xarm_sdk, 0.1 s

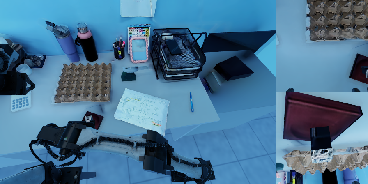R 209 194 109, 62 10 -78, -5 100 8, 58. L 277 360 320, 49 1 -87, 1 -100 -1, 58. Camera 10 0 707, 53 -9 -84, -4 -100 7
right.set_servo_cartesian([209.5, 193.7, 109.4, 174.0, 38.3, 179.2])
right.set_gripper_position(523)
left.set_servo_cartesian([276.8, 359.8, 320.0, -179.3, -29.4, 0.0])
left.set_gripper_position(525)

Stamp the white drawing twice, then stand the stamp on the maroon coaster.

right.set_servo_cartesian([209.5, 193.8, 103.2, 175.2, 38.1, 180.1])
right.set_gripper_position(526)
left.set_servo_cartesian([276.8, 359.7, 319.7, -179.4, -29.3, 0.0])
left.set_gripper_position(529)
